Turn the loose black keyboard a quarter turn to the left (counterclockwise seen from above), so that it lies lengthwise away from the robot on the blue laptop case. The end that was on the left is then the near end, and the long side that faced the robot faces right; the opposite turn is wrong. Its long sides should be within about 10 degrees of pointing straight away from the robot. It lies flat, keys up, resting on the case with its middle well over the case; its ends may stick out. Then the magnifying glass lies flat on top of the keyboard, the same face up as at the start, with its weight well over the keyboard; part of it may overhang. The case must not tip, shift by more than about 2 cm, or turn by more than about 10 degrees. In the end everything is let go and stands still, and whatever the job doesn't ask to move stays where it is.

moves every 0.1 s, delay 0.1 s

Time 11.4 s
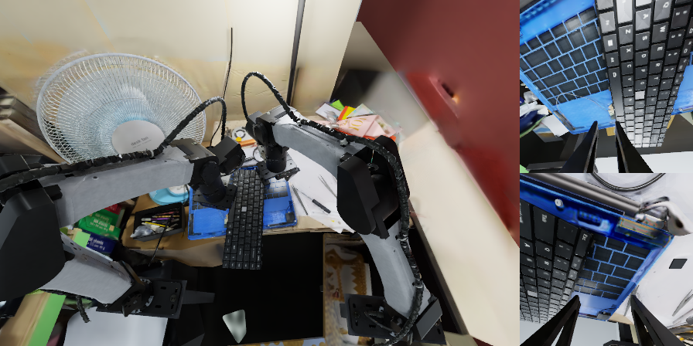C559 R507647329503600492591500541073 L465644310501600503597499477024

R518472491506500504512 L504495534499519501500
R517475489505500504500 L505497534499519500500
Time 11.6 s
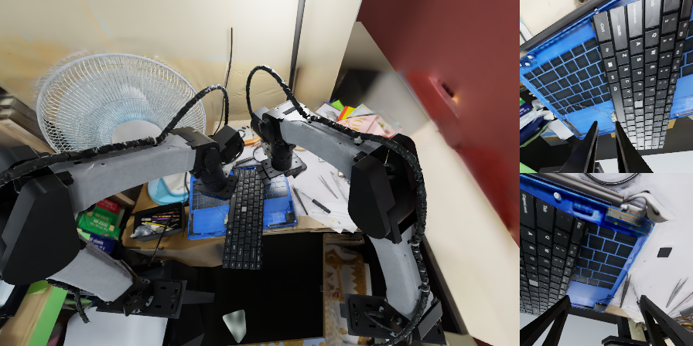C559 R510643327502600493591501541091 L466642316502600503596499470024

R516474486507502505500 L508499535499522500500
R515472484510503507500 L509500535499524500500
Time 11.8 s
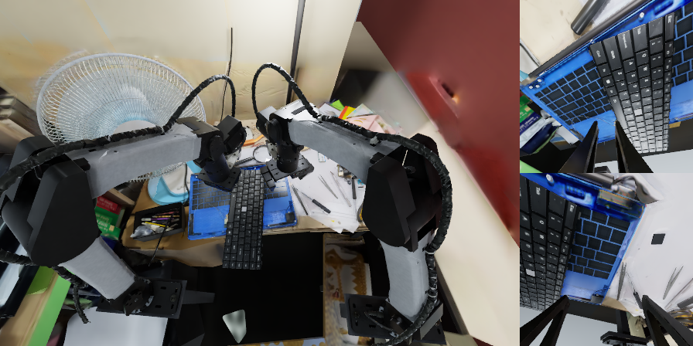C559 R513640324502600494592501540093 L467642323502600504592500462024

R512476487509503506500 L507501525498520500500
R510474487511505508500 L509503525498521500500
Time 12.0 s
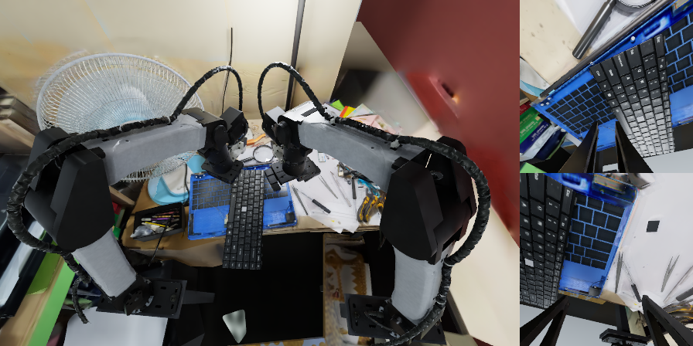C559 R516637320500600496592502539093 L469641330502600505588500452024

R510474486512507509500 L510504526498523500500
R515475477512509509500 L515505532498526500500
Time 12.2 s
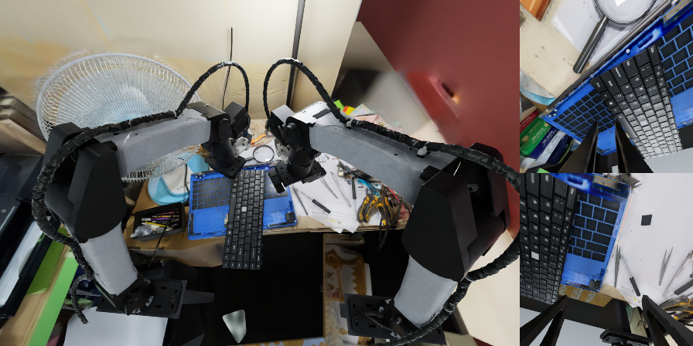C559 R518634318497600500592503538093 L470642334502600505583501444024

R514470476513509511500 L516508533498527499500
R512469478514510511500 L514508530498527500500
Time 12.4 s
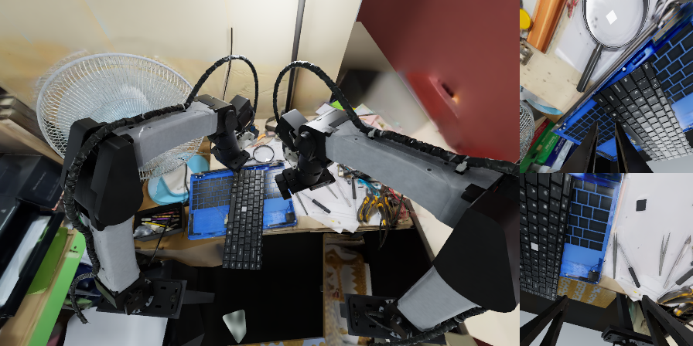C559 R522630313494600504594504535093 L474642341503600505575501434024

R510473480513509510500 L512508525497526500500
R507480486510508508500 L509506518497521500500
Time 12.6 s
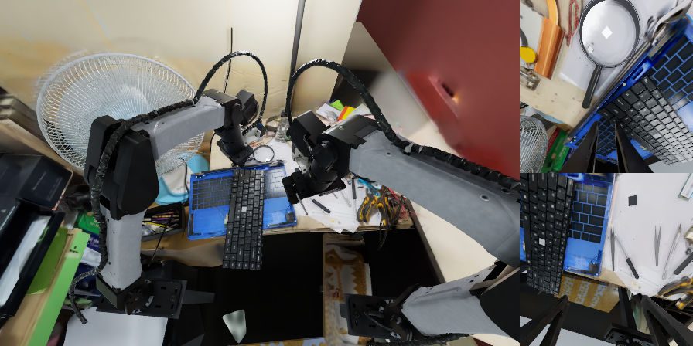C559 R525626308490599511595506531093 L476643347503600505566502425024

R505485489509506507500 L507506513497518499500
R503488490507505506500 L505506509496515499500
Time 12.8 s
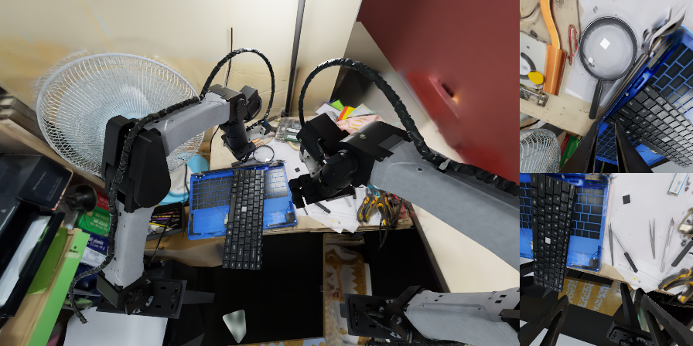C559 R527622305487598515596509527093 L478644351504600506558502418024

R503489490507504505500 L505505509497513499500
R503488492507504505500 L504506508497511499500
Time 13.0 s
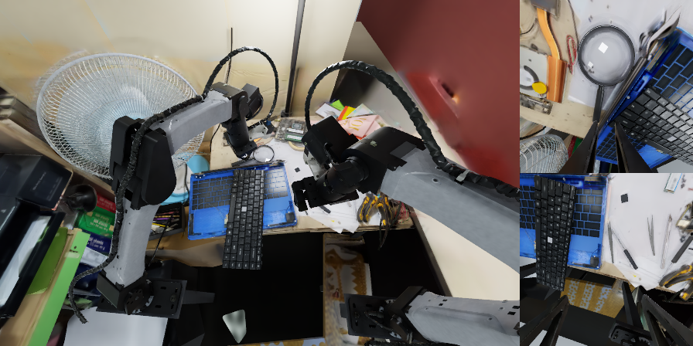C559 R528621303485597518596510525093 L480644353504600505551502414024

R501491496506503504500 L502506503496508499500
R502493497505503503500 L501506503496506499500
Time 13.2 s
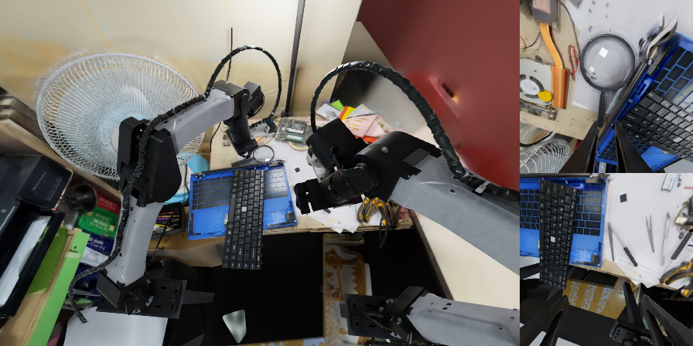C559 R528620301484597520596512524093 L481644355504600505547503412024

R501494498505502503500 L501505503496505499500
R502493496505502503500 L502506504497505499500
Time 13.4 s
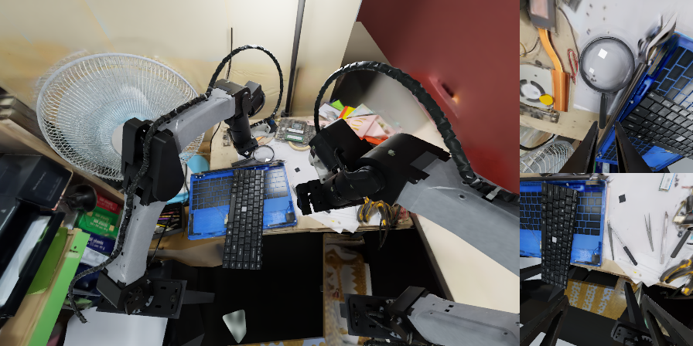C559 R529619301483596520597512523093 L481644356504600505544502410024

R502492496506502503500 L502506504497505499500
R502492496506502503500 L502507503497505499500
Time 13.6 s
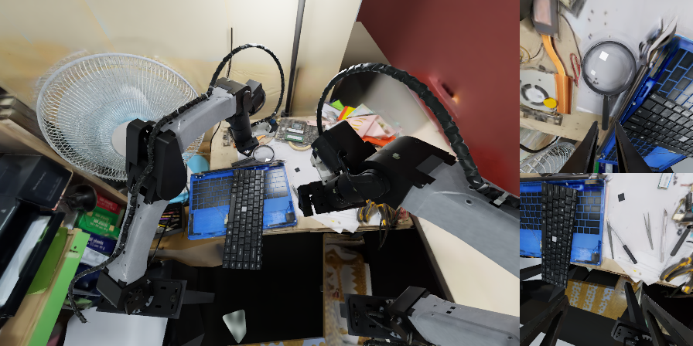C559 R529619300482596521597513522093 L482644357504600505542503409024

R501494498505502502500 L501506501497504499500
R500496501504502502500 L500506499496502499500
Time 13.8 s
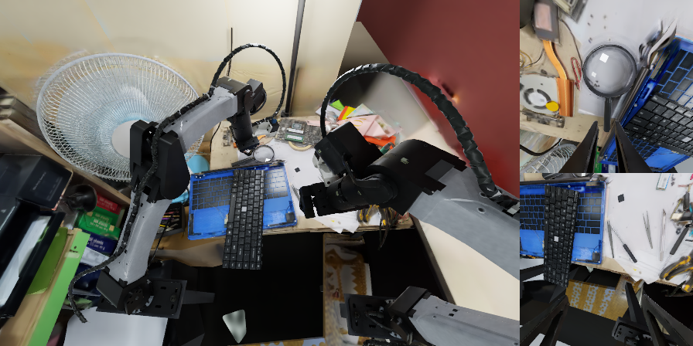C559 R530618299481596523597514522093 L482644358504600505539503408024

R499497502503501501500 L499505498496501499500
R499498502503501501500 L499505498497500498500
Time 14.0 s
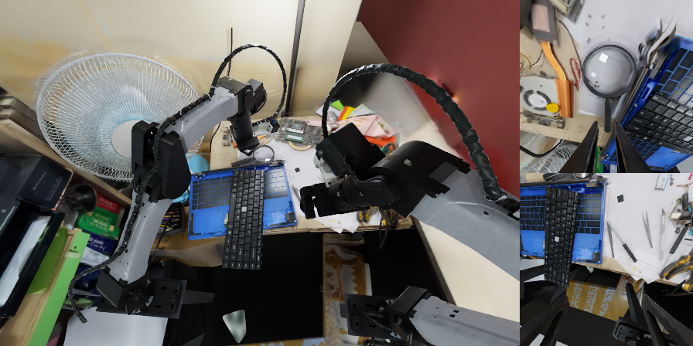C559 R530617298481595523597514521093 L482644359504600504538503407024

R499498502503500501500 L499506498497500498500
R499498502503500501500 L499506498497499498500
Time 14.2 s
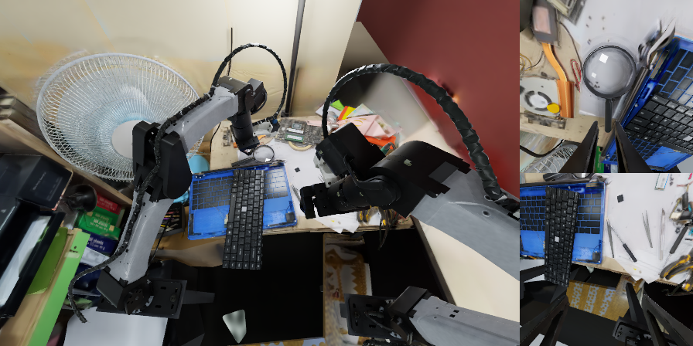C559 R530617298481595523597514521093 L482644359504600504537502407024

R499498502503500501500 L499504499
R499498502503500501500 L500504498
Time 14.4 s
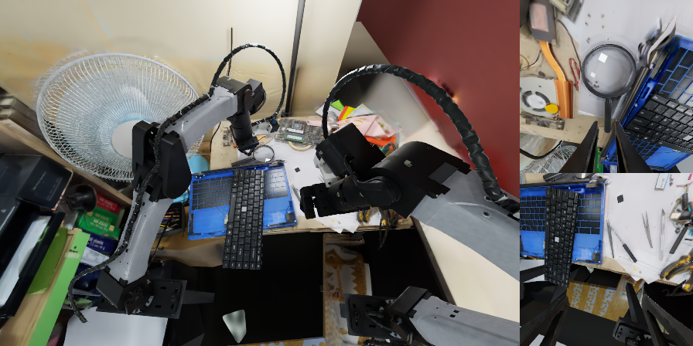C559 R530617298481595524597514521093 L482645359505600503538501407024

R499498502 L500504498
R500499502 L501503499
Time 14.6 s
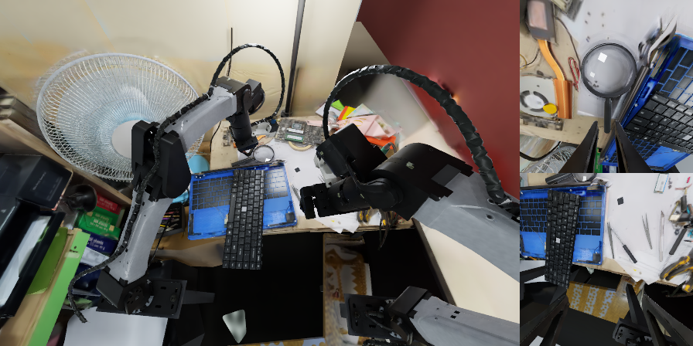C559 R530617299481595525597514521093 L482645358506600502538500408024

hold
hold
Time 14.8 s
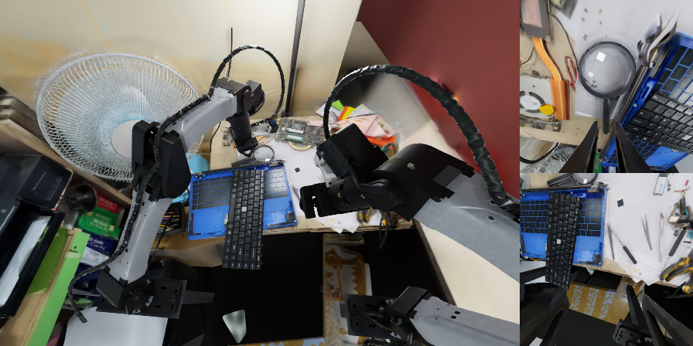C559 R530617299480595526597514521093 L482646358506600501538499408024

hold
hold
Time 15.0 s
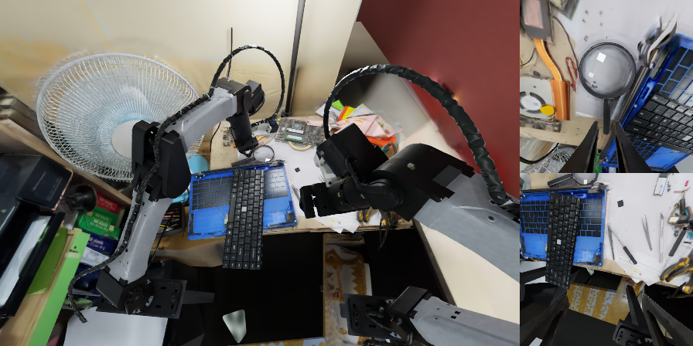C559 R530617299480594526597514521093 L482646358506600502538499408024

hold
L500503500
L499506499500501501500
L499508499
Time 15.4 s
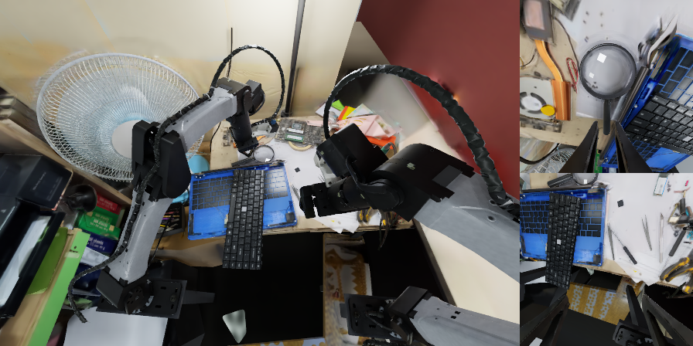C559 R530617299480594526597514521093 L482646358506600502538499408024

L499508499
L499507501
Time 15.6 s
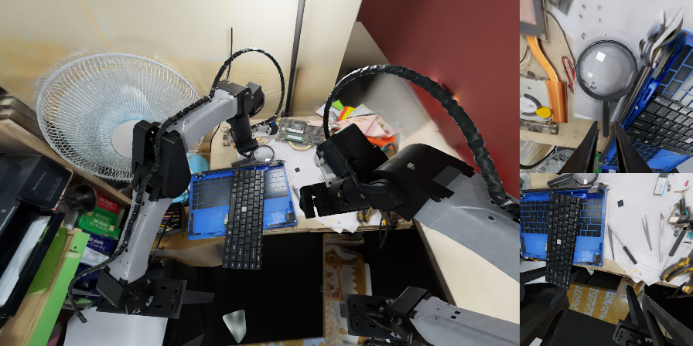C559 R530617299480594526597514521093 L482648358506600501538499408024

L499507501501502500500
L499507501
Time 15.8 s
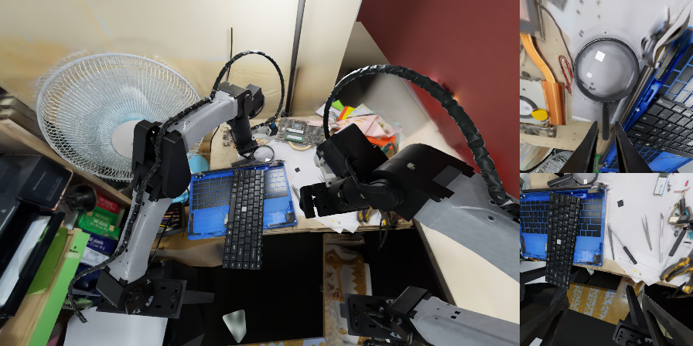C559 R530617299480594526597514521093 L481649357505600501538498408024

L499506502
L500503502
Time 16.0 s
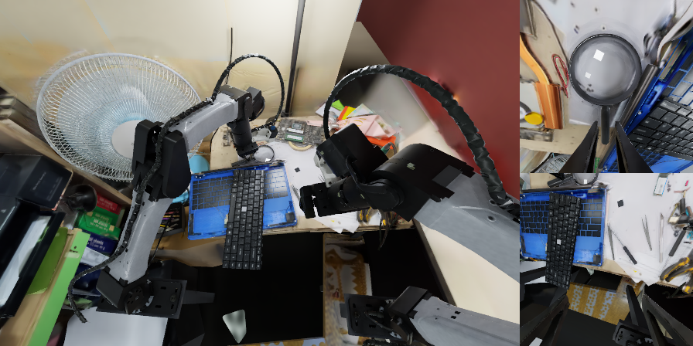C559 R530617299480594526597514521093 L481651357505600500537498407024

L500502503
L500503503
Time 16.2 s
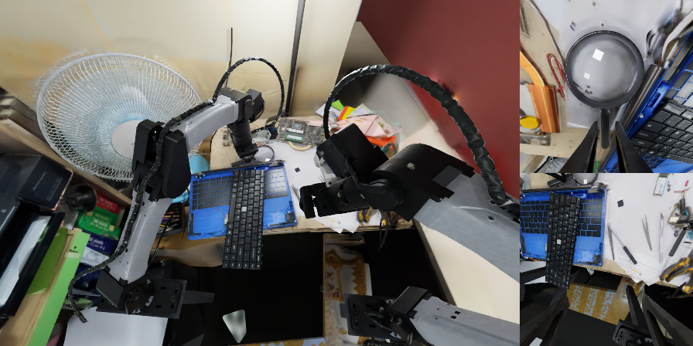C559 R530617299480594526597514521093 L481653357505600500537498407024

L500502502
L500503503
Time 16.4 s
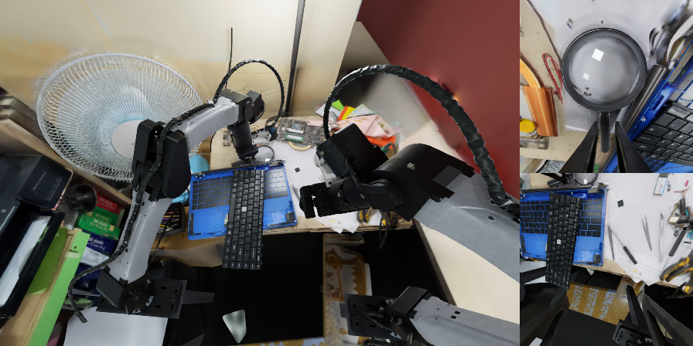C559 R530617299480594526597514521093 L481654357505600500537498407024

L500504502
L500503502
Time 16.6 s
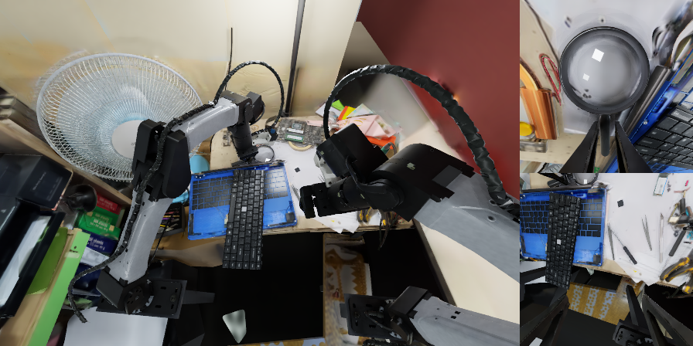C559 R530617299480594526597514521093 L481655357505600500537498407024

L500504502
L500505502
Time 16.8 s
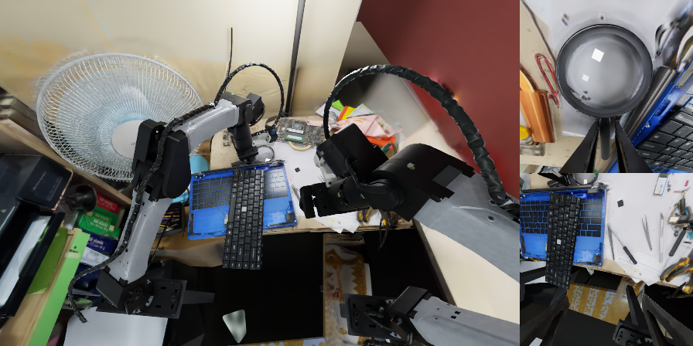C559 R530617299480594526597514521093 L481656357505600501537498407024

L500500500500500500500
hold
L500499500
L500498500
L500497500
L501496501
L501497500
L500496501501500500476
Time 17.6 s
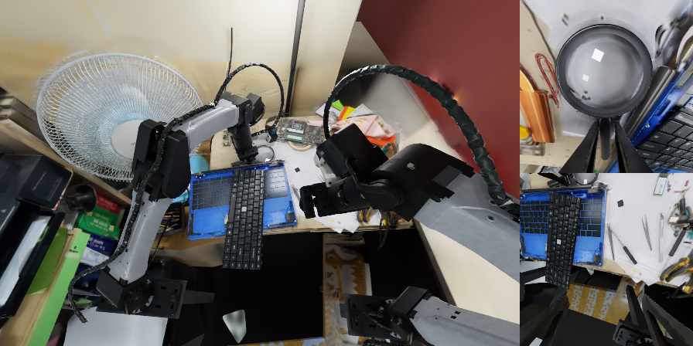C559 R530617299480594526597514521093 L481656357505600501537499407024

L500496502501500500475
L500496502500500500488
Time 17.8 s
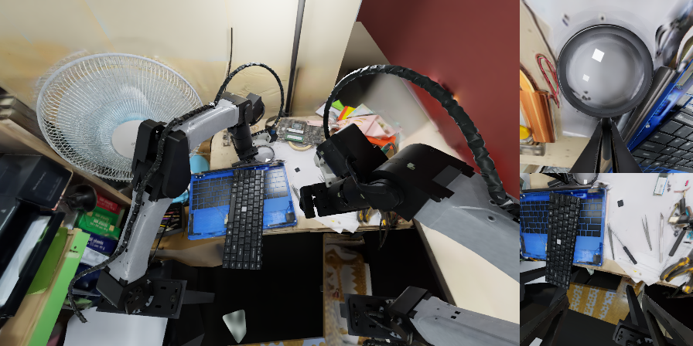C559 R530617299480594526597514521093 L481656357505600501537499407012

L500496502500500500488
L500496502500500500488
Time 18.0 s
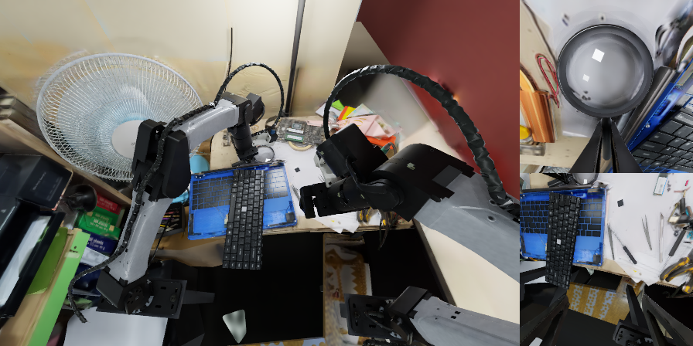C559 R530617299480594526597514521093 L481656357505600501537499407013

L500496502
L500491503
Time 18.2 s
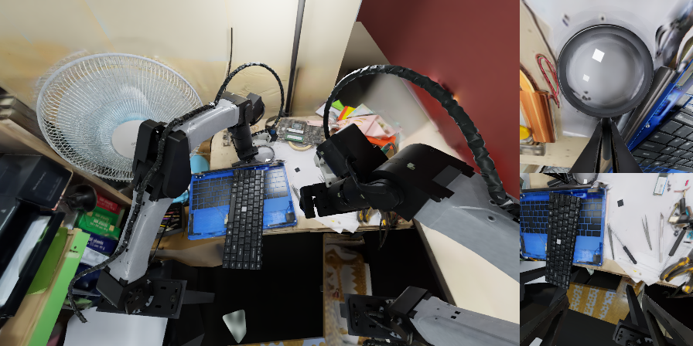C559 R530617299480595526597514521093 L481656357505600500537498407013

L499486503
L499479503
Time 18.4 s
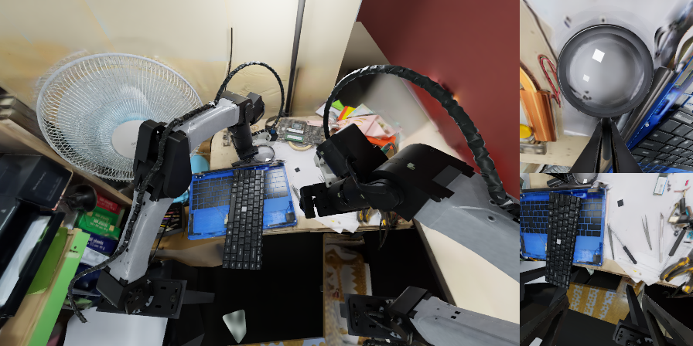C559 R530617299480595526597514521093 L482655358505600500537498407013

L498474501
L497472495500498500490
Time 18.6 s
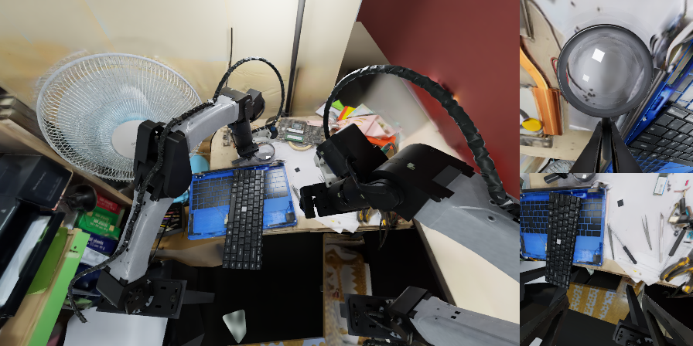C559 R530617299480595526597514521093 L482652358506600501537499407013

L496474489499496500490
L495481475499490500490
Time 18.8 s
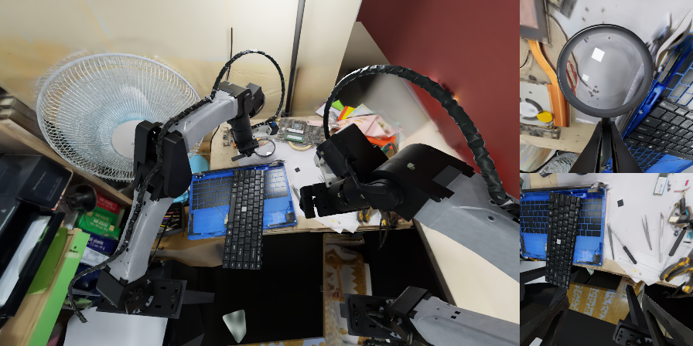C559 R530617299480595526597514521093 L482649359506600501538499407013

L497479467500485499490
L500475461503480497490
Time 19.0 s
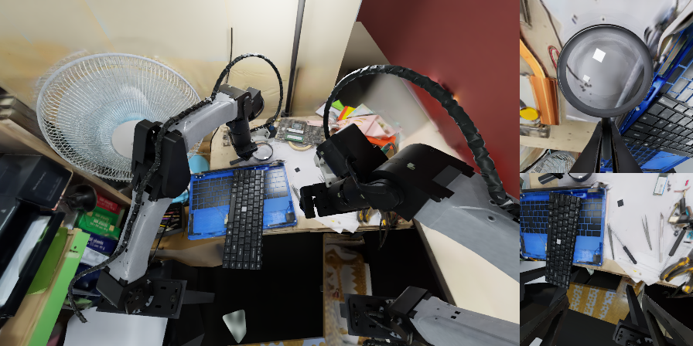C559 R530617299480595526597514521093 L479651354503600496542495409013

L507471466508478494490
L510475465509476494490
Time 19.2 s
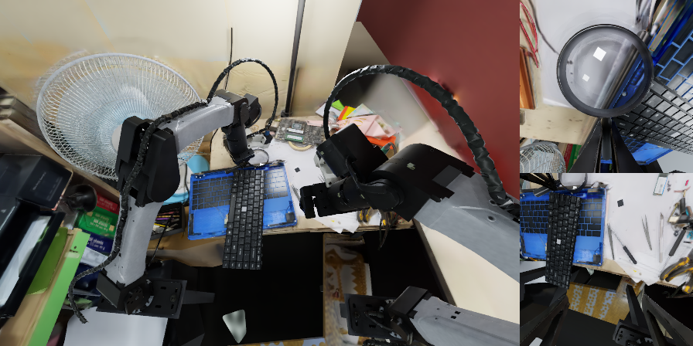C559 R530617299480595526597514521093 L477649346502600494550494414013

L510480465509475494490
L509484480508480495490
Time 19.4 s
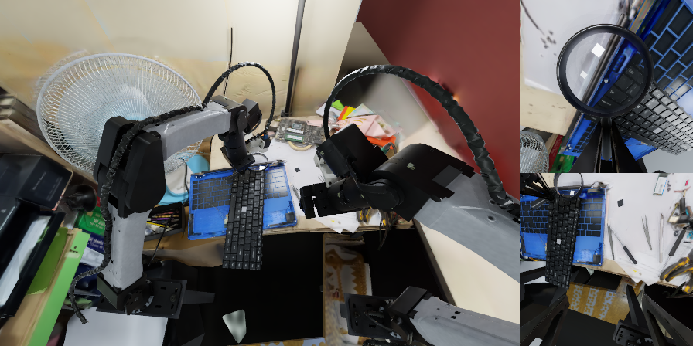C559 R530617299480595526597514521093 L477647338503600496559495419013

L507487479507480495490
L506489476507479495490
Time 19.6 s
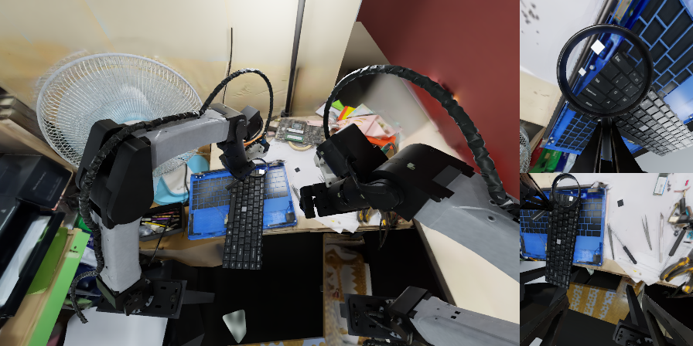C559 R530617299480595526597514521093 L478647333504600497566496425013

L504489478507483496490
L505487474507483496490
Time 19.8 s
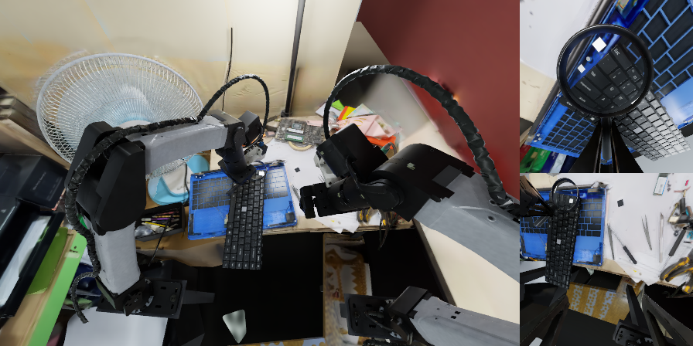C559 R530617299480595526597514521093 L477648328504600498573496432013

L506488475508482496490
L503491476507483496490
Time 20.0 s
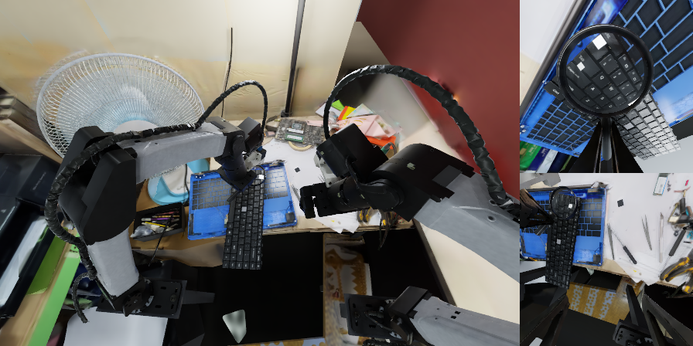C559 R530617299480595526597514521093 L478648323505600499577495437013

L503492477506484497490
L503492483507485497490
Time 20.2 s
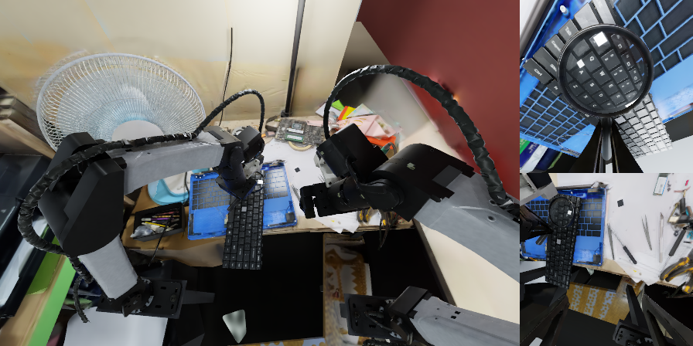C559 R530617299480595526597514521093 L478648317505600499582495442013

L503493486507486497490
L502492488507488497490
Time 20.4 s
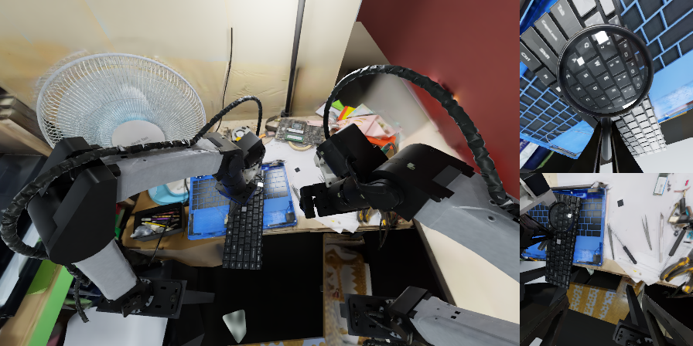C559 R530617299480595526597514521093 L478649313506600500585495448013

L502491495507491497490
L501491497507493498490
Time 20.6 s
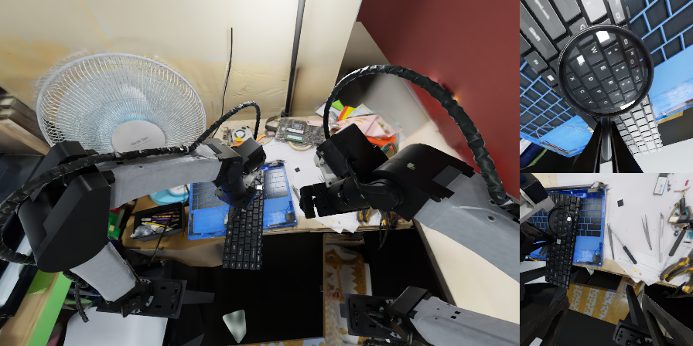C559 R530617299480595526597514521093 L478649310506600500588495452013

L501491498507494498490
L501491496506494498490
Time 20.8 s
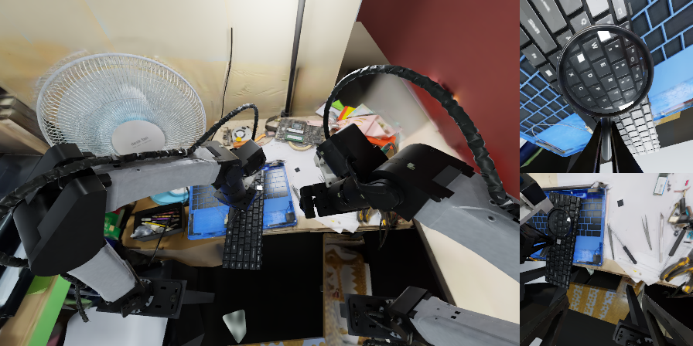C559 R530617299480595526597514521093 L478649309506600501589495455013

L501491495506495498490
L500491495506495498490
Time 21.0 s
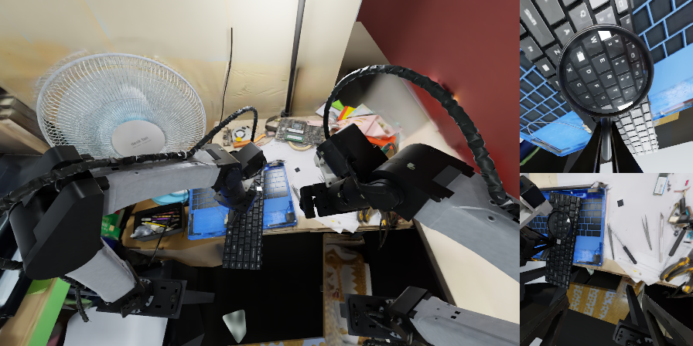C559 R530617299480595526597514521093 L478649308506600501590495457013

L500492495506495499490
L500491498506496499490
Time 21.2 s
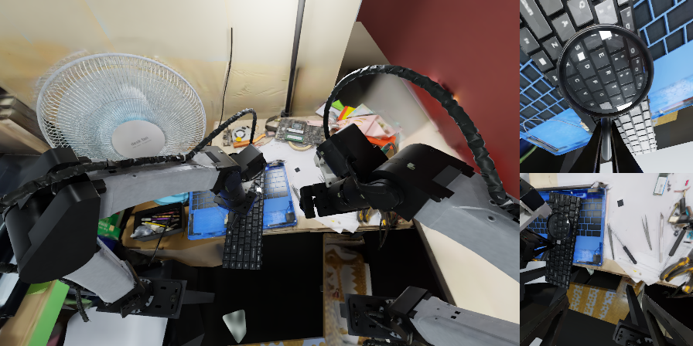C559 R530617299480595526597514521093 L478649307506600501591495459013

L501491501506497499490
L500491503506498499490
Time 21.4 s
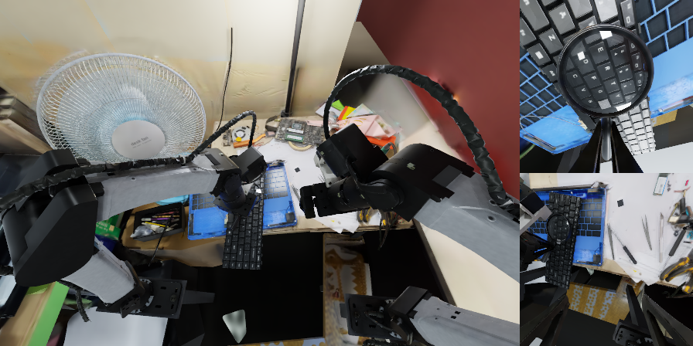C559 R530617299480595526597514521093 L478650306506600501592495460013

L499491504506499499490
L499491504506500499490
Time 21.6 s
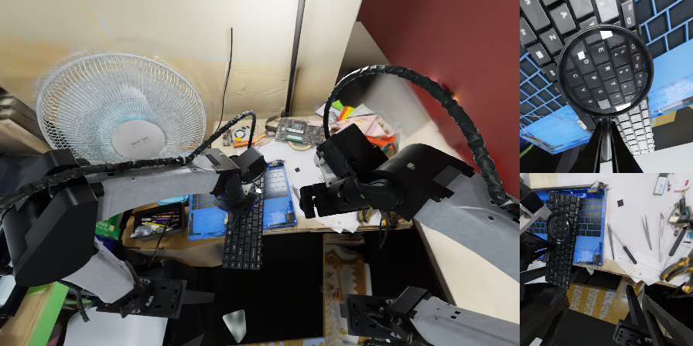C559 R530617299480595526597514521093 L479650306506600502592495461013

L499491503506500499490
L500492503505500499490
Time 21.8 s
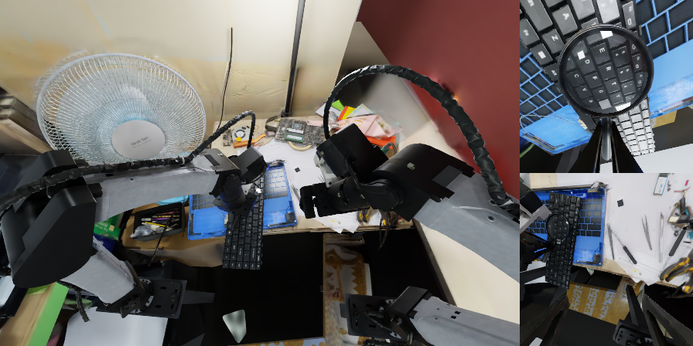C559 R530617299480595526597514521093 L478649306507600503592495461013

L501495502503500499490
L500499502
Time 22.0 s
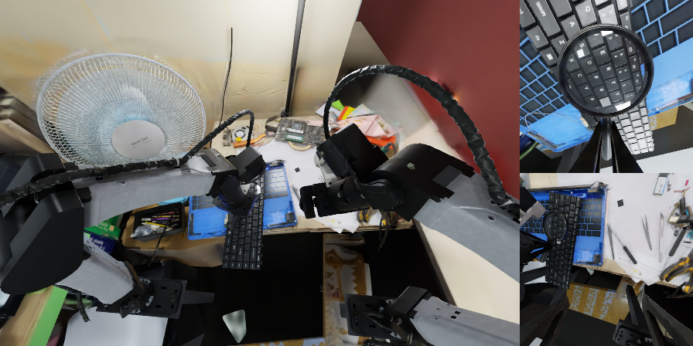C559 R530617299480595526597514521093 L478647306508600506592495461013

hold
hold
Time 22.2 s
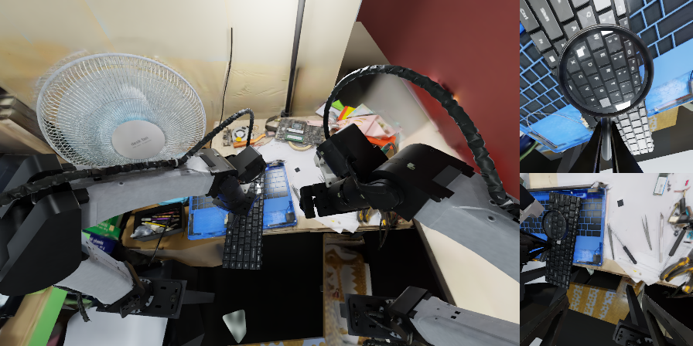C559 R530617299480595526597514521093 L479647307508599507592496461013

hold
L500504500
L501507501
L501506501
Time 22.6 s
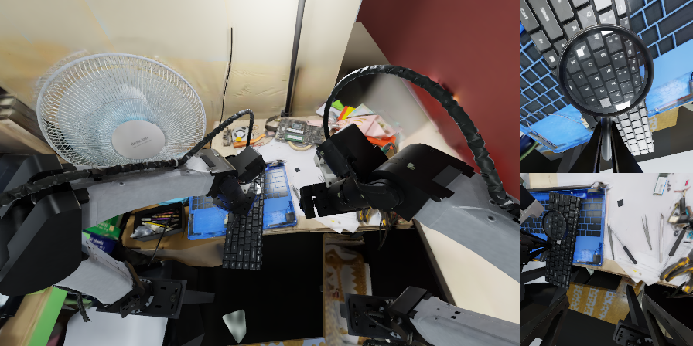C559 R530617299480595526597514521093 L478647307508599507592496461013

L501508501
L500511501
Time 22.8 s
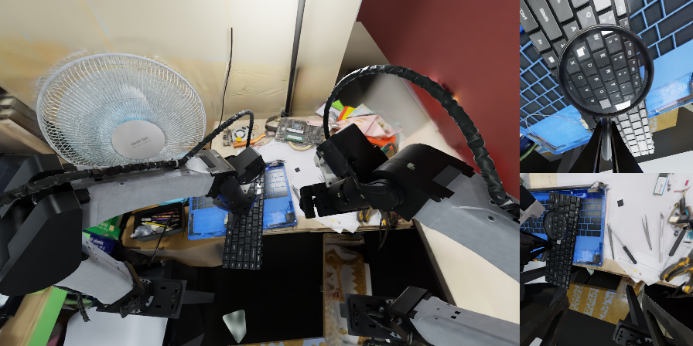C559 R530617299480595526597514521093 L479648307508599507592495461013

L500511500
L500513500
